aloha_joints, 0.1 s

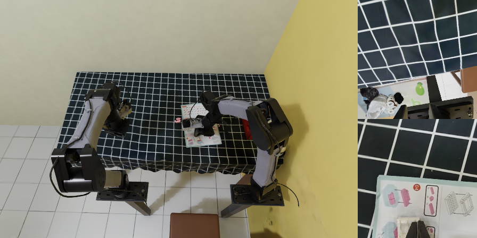R joints 30 110 68 -42 -27 -71, 267 -33 22, -15 44 -88, 97 22 -6, 3. L joints 3 74 63 -78 1 18, 201 293 137, -1 0 -100, -25 -97 0, 25. Camera -174 30 879, 52 2 -85, 3 -100 -1
[0.045, 1.299, 1.096, -1.362, 0.010, 0.307, 0.28, 0.524, 1.921, 1.188, -0.733, -0.466, -1.237, 0.03]

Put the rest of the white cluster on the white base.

[0.045, 1.299, 1.096, -1.362, 0.010, 0.307, 0.28, 0.524, 1.922, 1.190, -0.724, -0.459, -1.238, 0.01]
